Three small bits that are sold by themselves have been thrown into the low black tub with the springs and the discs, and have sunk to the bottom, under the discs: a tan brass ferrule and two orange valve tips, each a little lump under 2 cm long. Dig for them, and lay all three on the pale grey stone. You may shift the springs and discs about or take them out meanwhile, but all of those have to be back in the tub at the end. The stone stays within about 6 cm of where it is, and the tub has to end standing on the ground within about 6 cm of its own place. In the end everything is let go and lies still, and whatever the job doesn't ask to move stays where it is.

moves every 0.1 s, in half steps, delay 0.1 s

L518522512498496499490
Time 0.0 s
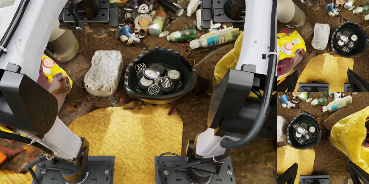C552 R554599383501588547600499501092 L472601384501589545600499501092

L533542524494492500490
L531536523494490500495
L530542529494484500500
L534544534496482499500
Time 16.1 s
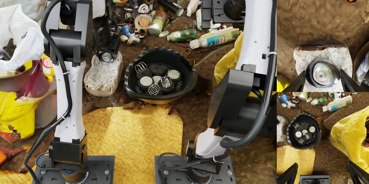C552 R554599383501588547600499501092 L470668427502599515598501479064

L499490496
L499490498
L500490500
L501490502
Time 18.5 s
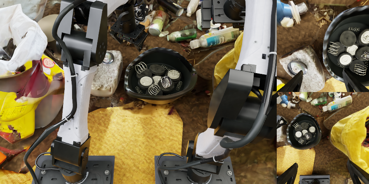C552 R554599383501588547600499501092 L495652424509598515584500446074

L583528501496532501500
L586530498498534501500
L582532499498534501500
L578536498496532501500
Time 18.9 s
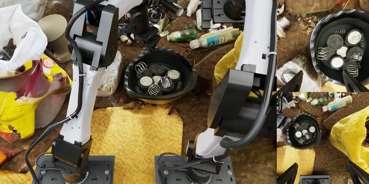C552 R554599383501588547600499501092 L507653423511599513574500433074

L558534499496524501500
L542544501496522501500
L530548502496520501500
L528552503499518502500
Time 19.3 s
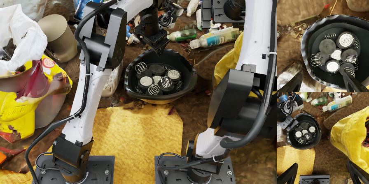C552 R554599383501588547600499501092 L514655422513599510566499425074

L530552502498518501500
L528552497496516501500
L523558492493514504500
L523562492493514504500
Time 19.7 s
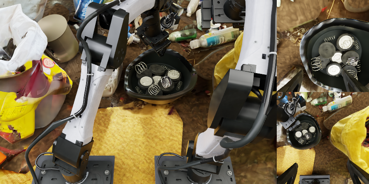C552 R554599383501588547600499501092 L516656423514598512561501421074

L522564490493514504500
L520562490493514504500
L516556490491510504500
L513552488490508503500
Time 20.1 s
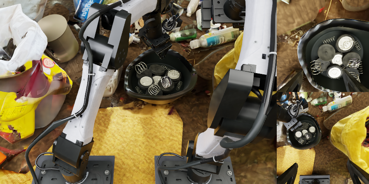C552 R554599383501588547600499501092 L518659423514598512557501418074

L514548490492506502500
L514544490492506502500
L512544491493504504500
L510538491493504504500
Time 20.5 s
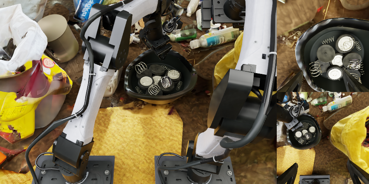C552 R554599383501588547600499501092 L518661423514598510556500417074

L507524494
L504508499
hold
hold
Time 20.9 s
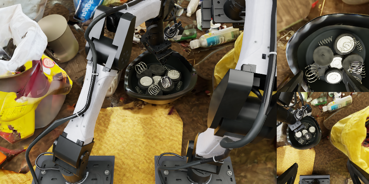C552 R554599383501588547600499501092 L519665422513599507554499416074

hold
L501524502
L501544502
L498558492
L495550489
L496542491
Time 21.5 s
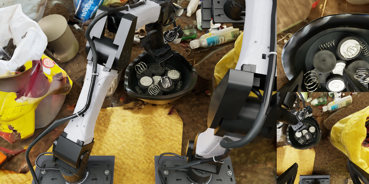C552 R554599383501588547600499501092 L520671423514599509554500416074

L498536492
L498532494
L498530492
L498526492
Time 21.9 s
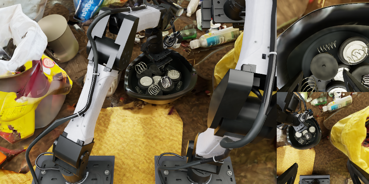C552 R554599383501588547600499501092 L520676423514599509554500416074

L498524492
L496524493
L496524493
L497520495
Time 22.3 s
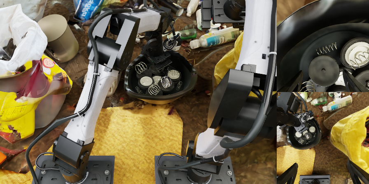C552 R554599383501588547600499501092 L520679422514599509554500416074

L497514495
L497510495
L497506497
L497506497
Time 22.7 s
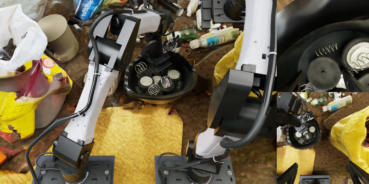C552 R554599383501588547600499501092 L520681422514599508554499416074

L497504497
L497504497
L497504497
L499504496
L499504498
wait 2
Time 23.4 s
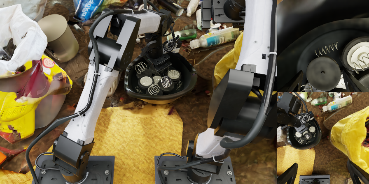C552 R554599383501588547600499501092 L520681422513599508554499416074

hold
L499502498500500500481
L499502498500500500481
L498500499500498500491
L496500501500498500495
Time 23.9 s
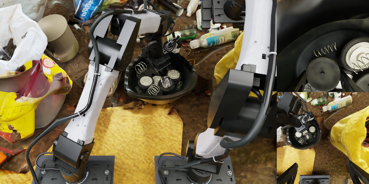C552 R554599383501588547600499501092 L520681422514599507554499416061

L496500501500498500495
L496500501500498500495
L503482512506498498505
L508464523511498495500
L511440526513494493500
L515418531516490492500
L508410521515474494500
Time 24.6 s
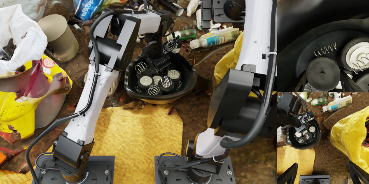C552 R554599383501588547600499501092 L520681422514599507554499416061

L502404508513462494500
L499398504517452495500
L496404499517448495500
L490420494517444495500
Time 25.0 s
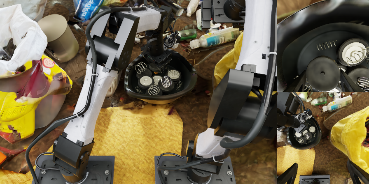C552 R554599383501588547600499501092 L519675420513599510567499426061

L487434491517444495500
L482442486518442497500
L482444488520442497500
L483444490520442497500
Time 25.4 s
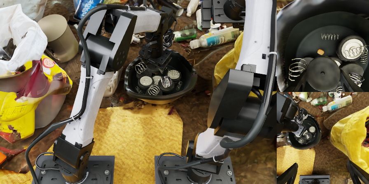C552 R554599383501588547600499501092 L517673415508598516584502446061

L483446490522442496500
L484448494524442496500
L481448493524442496500
L482450494524442496500
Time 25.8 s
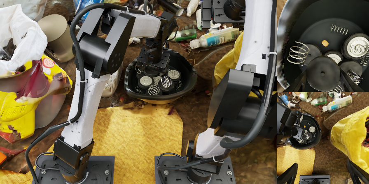C552 R554599383501588547600499501092 L514672410502598521595504470061

L482450494524442496500
L482452496526440495500
L482454496526440495500
L485460500526440495500
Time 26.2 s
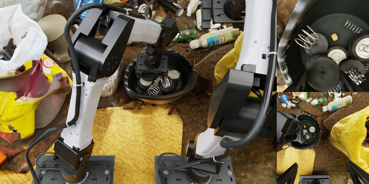C552 R554599383501588547600499501092 L511672405495597525600507496061

L486466502526442495500
L489474507526442495500
L492480510526442495500
L496474518524456496500
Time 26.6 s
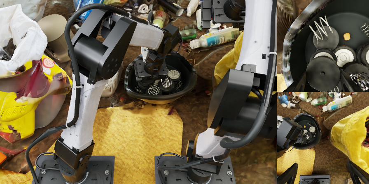C552 R554599383501588547600499501092 L509673402487595528597507523061

L496482518520468497500
L496490518516478498500
L498496515515484500500
L497500513511486501500
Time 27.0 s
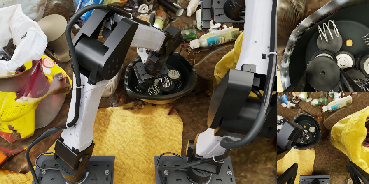C552 R554599383501588547600499501092 L509674403485594531592502538061

L497504511509488504500
L497504511509488504500
L497502513509490504500
L499496513509492502500
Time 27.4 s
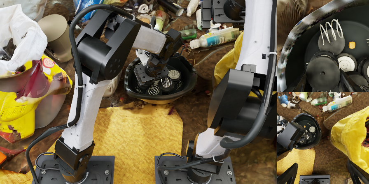C552 R554599383501588547600499501092 L508676403483593532590502543061

L499496511507496502500
L499496511507496502500
L498496509505498503500
L498496509505498503500
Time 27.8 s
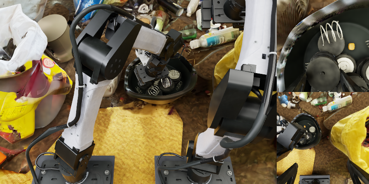C552 R554599383501588547600499501092 L508676403482593533590501544061

L498496509505498503500
L498496509
L500494506
L502494506
L502494506
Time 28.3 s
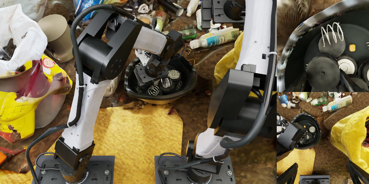C552 R554599383501588547600499501092 L508676404481592534589502545061

L503494505
L503494505
L503494505
L503494505
L503494505
L503494503
L509482510505500497514
L513472517509500494509
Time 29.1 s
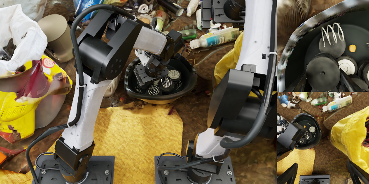C552 R554599383501588547600499501092 L508676404480592534589502545063

L516454523511500493500
L519438524510500491500
L520430530502502491500
L521428534492502492500
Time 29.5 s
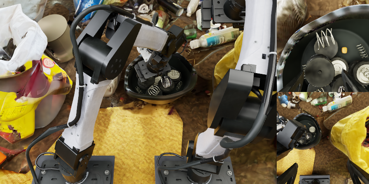C552 R554599383501588547600499501092 L510672407482591536589500545070

L531450548483504490500
L532484551475506492500
L520512536474506495500
L517522524479508491500
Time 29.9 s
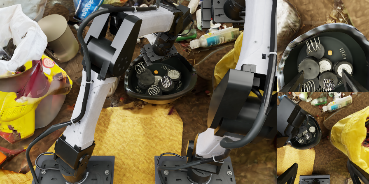C552 R554599383501588547600499501092 L515663415484594531589501545070

L520518520485506490500
L517514518485506490500
L512516513485506491500
L507516511488504493500
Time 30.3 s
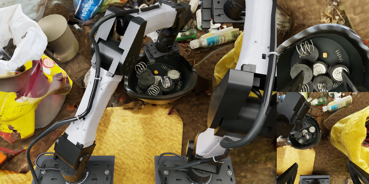C552 R554599383501588547600499501092 L519666419487596525590501544070

L504512509488504493500
L504510509490504492500
L504510509490504492500
L504512507490504494500
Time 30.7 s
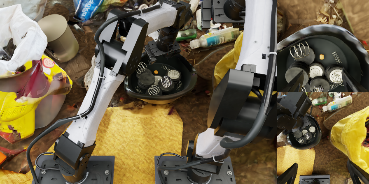C552 R554599383501588547600499501092 L520667421489597522590501543070

L501510504490504494500
L498506499491504496500
L495502497493502496500
L496502499495502495500
